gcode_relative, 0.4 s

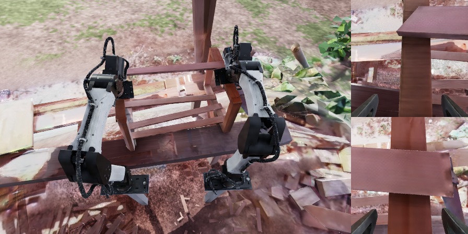R 413 -236 239, 59 8 -80, 15 -99 1, 84. L 327 238 262, 52 22 -83, 18 -97 -14, 84. Camera -182 10 914, 50 -2 -86, -4 -100 0

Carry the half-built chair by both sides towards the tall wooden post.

T1 G91 G1 X-29.6 Y-4.5 Z41.2 A0.6 B-4.3 C-0.1 S92.3
T2 G91 G1 X-25.2 Y-10.7 Z41.8 A0.9 B-3.7 C-0.6 S92.3
